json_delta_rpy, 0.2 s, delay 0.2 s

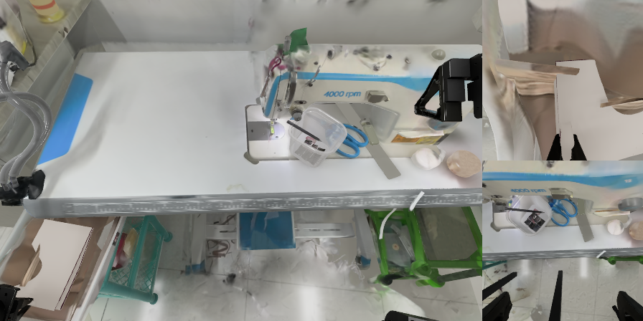R 280 -299 309, 46 -1 -89, -3 -100 0, 93. L 102 464 -126, 26 -4 -97, 95 -19 26, 9. Camera 53 -4 566, 51 -4 -86, -3 -100 2

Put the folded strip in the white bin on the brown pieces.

{"left": {"position": {"x": -0.6, "y": -1.4, "z": -0.7}, "rotation": {"roll": -0.3, "pitch": 0.0, "yaw": 0.0}, "grip": 0.32}}
